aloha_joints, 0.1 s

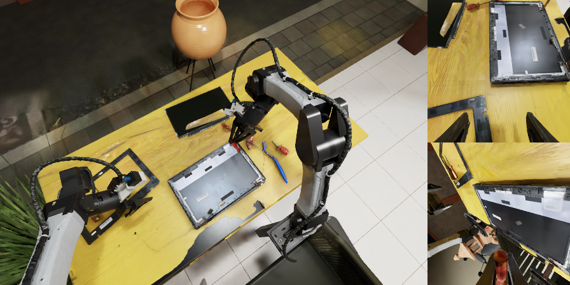R joints -13 119 94 -89 -45 -13, 335 -242 134, -12 76 -64, -24 -65 -72, 14. L joints -12 110 78 -46 48 74, 354 82 116, -2 -75 -66, -100 2 0, 65. Camera 117 -23 792, 34 -22 -91, -54 -84 0
[-0.216, 1.920, 1.362, -0.797, 0.834, 1.284, 0.70, -0.227, 2.085, 1.638, -1.554, -0.793, -0.224, 0.15]

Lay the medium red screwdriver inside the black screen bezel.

[-0.278, 1.837, 1.158, -0.354, 1.032, 1.450, 0.79, -0.088, 2.049, 1.570, -1.494, -1.058, -0.328, 0.00]
